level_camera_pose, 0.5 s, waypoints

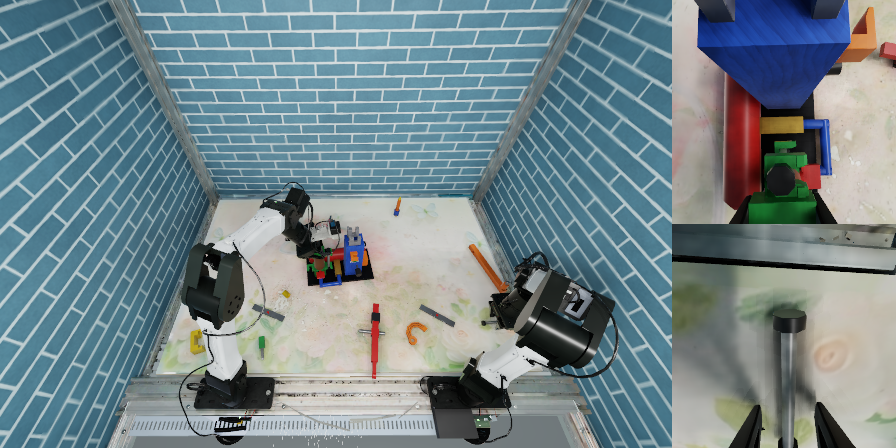R 490 845 314, 0 100 0, 6 0 -100, 33. L -52 722 492, 50 86 8, 13 1 -99, 36. Camera 861, 0 77 64, 100 1 0
R623711328500600500506500400033 L487681373550586508513501401036

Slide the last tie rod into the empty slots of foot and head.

R623711328500600500507500400000 L487682373549587507513500401000
